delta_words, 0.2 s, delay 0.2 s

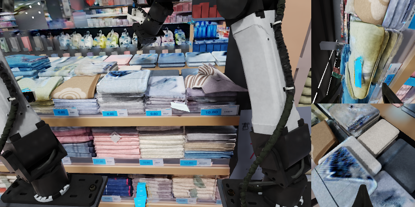R -64 120 703, -47 72 50, 73 0 69, 0. L -486 244 570, -3 22 97, 14 97 -22, 61. Camera 347, -2 45 89, 100 5 0

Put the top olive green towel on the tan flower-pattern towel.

R down 3 tipaway 0 L down 6 away 1 tipaway 3 cw 2 tipleft 7 open 1
